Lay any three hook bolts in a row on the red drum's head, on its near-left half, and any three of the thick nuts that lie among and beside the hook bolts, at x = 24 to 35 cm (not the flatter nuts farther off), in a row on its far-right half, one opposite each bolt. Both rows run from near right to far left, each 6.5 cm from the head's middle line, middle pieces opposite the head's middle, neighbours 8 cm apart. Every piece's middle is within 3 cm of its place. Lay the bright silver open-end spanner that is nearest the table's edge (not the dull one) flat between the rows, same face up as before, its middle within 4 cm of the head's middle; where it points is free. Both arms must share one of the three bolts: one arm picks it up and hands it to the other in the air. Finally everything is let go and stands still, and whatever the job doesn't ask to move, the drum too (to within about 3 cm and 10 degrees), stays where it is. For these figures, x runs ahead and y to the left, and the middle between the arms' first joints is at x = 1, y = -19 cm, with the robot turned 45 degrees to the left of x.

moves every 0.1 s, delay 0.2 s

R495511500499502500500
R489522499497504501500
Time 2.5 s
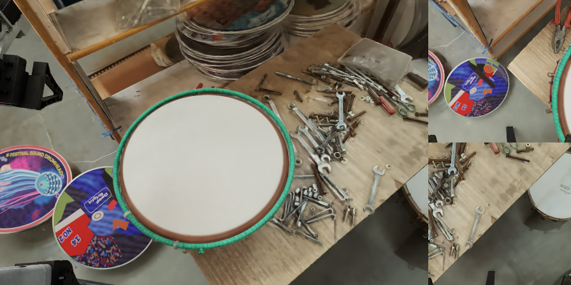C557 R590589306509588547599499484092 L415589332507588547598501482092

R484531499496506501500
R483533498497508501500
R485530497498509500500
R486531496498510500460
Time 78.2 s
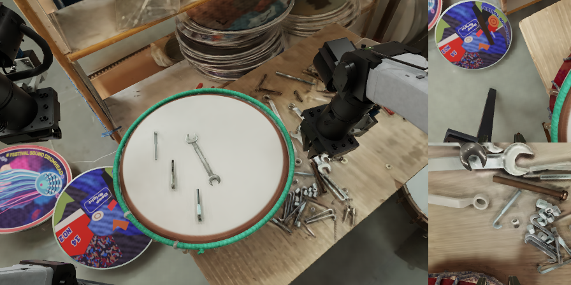C557 R535642327477597501538510408017 L418605321495597523598501518020

R499511493496500500500
R499511493496500500500
R500511493497500499500
R500509494
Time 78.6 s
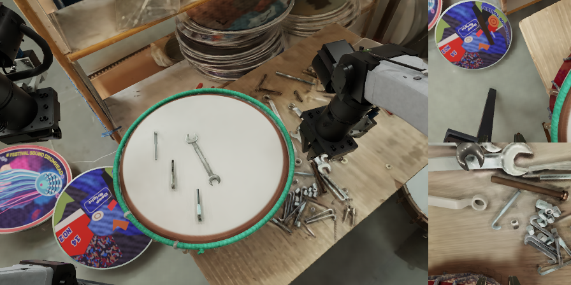C557 R535643327477597500538509408017 L418605321495597523598501518020

R500505496
R499502499
hold
hold
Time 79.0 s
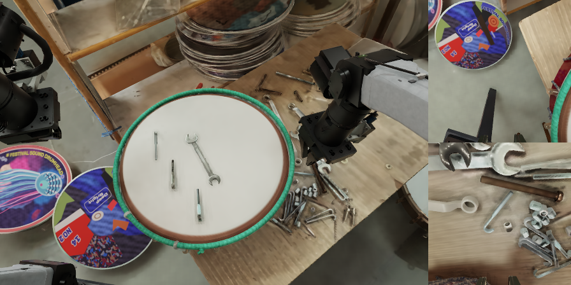C557 R535645325477597498538507408017 L418605321495597523598501518020

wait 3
R501513497496499503500
R501526493493498506500
R501523493494498505500
R498522494496498503500
R497517500
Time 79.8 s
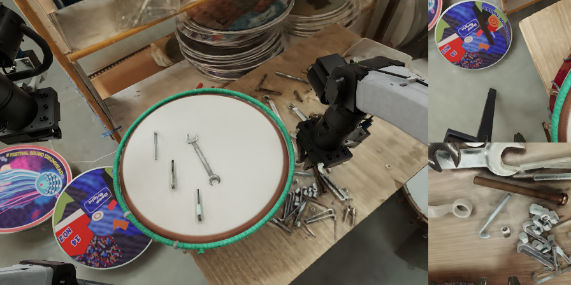C557 R534651324475597493539504408017 L418605321495597523598501518020

R497518499
R498518497
R497514497
R497509498
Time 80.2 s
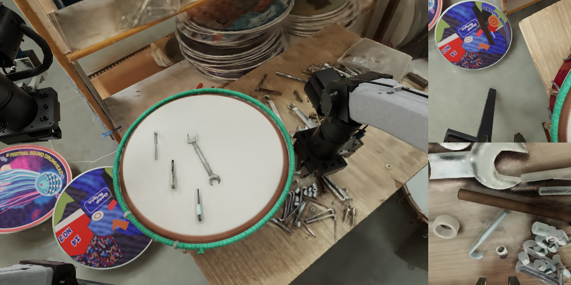C557 R533657323474596492539504408017 L418605321495597523598501518020

R497507498
R498507499
R497508499
R497508498
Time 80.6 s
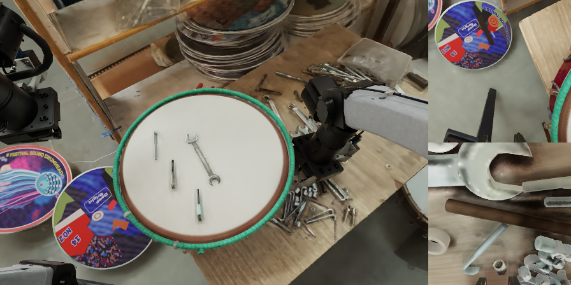C557 R532661323474596492540503408017 L418605321495597523598501518020

R497508498
R498506499
R499503499
hold
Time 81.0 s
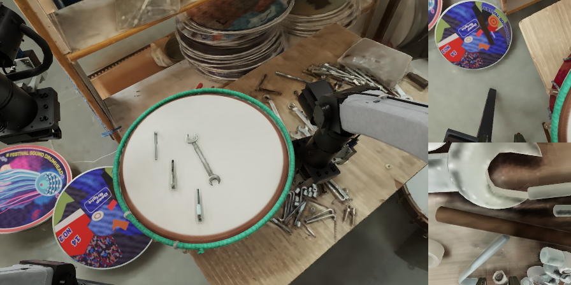C557 R531664322474596492540503408017 L418605321495597523598501518020

hold
hold
R500500500500500501483
R500500500500500501483
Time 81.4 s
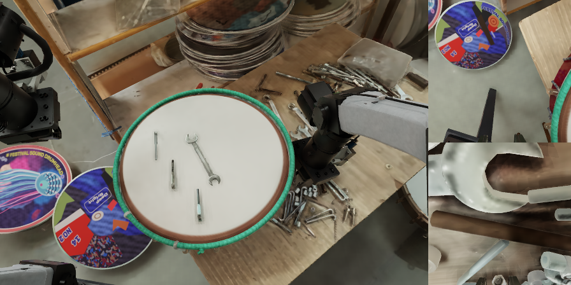C557 R531664322474596492540503408017 L418605321495597523598501518020

R500500500500500500491
R501500500500501500491
R501500500500501500491
hold
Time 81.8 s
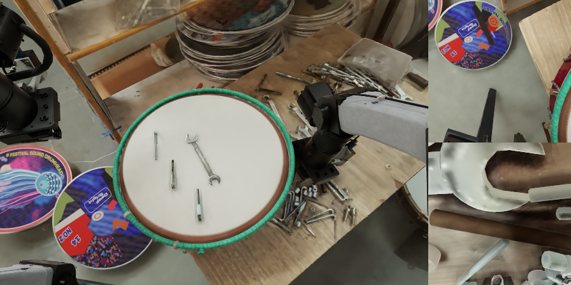C557 R531664322473596492539503408010 L418605321495597523598501518020

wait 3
R508481511506503502491
R516462522513506503491
R518448523513504503491
R519438522513502502491
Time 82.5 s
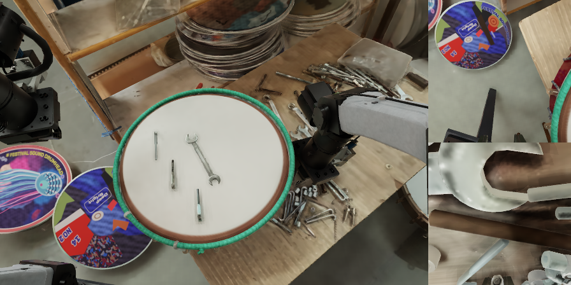C557 R531664322473596493538504408010 L418605321495597523598501518020

R517433511509497500491
R516427505508494499491
R510422499507492498491
R504421498508491498491
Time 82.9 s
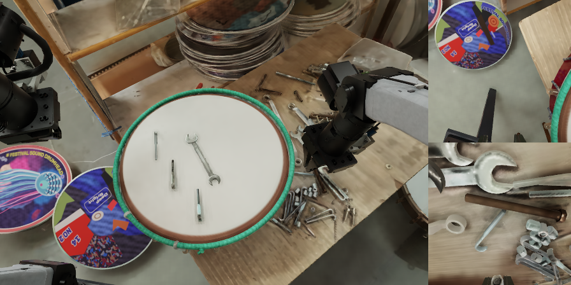C557 R537650323472596496536507407010 L418605321495597523598501518020

R488427494508490498491
R476433491508490497491
R463448491508490498491
R460461494508493499491
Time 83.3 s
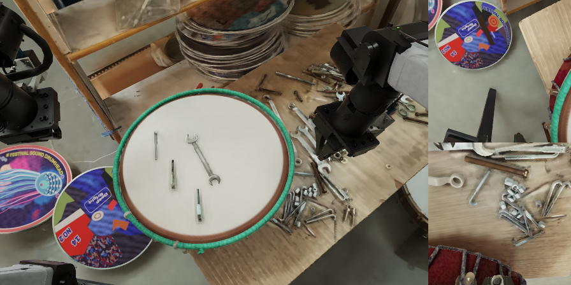C557 R537630319474596492542504410010 L418605321495597523598501518020

R462472495506496499491
R474480498505499499491
R473491500503499498491
R472498500502499498491
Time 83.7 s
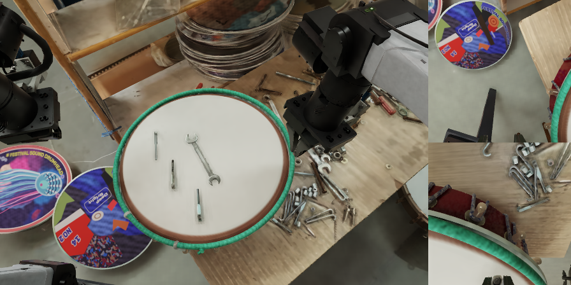C557 R521619315475597494552509415010 L418605321495597523598501518020

R468500500503498498491
R472499500503499499491
R481495505504500500491
R486496507505500500491
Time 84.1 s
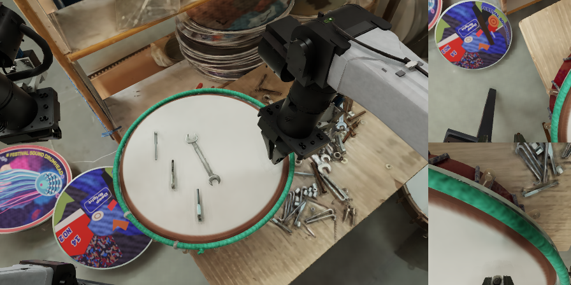C557 R512622313477597491555505417010 L418605321495597523598501518020

R487498508505500500491
R487499507505499500491
R489500505503499499491
R493499505503499499491
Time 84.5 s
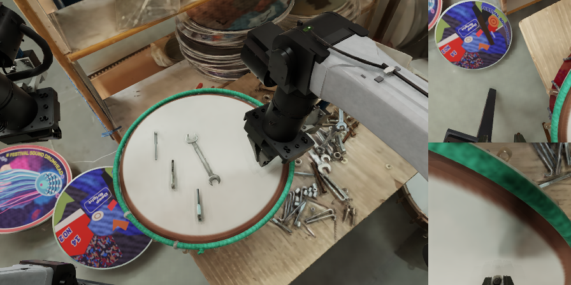C557 R508623313477597492555507417010 L418605321495597523598501518020

R496499506504499500491
R498500507504499500491
R500502504503500499491
R501505502
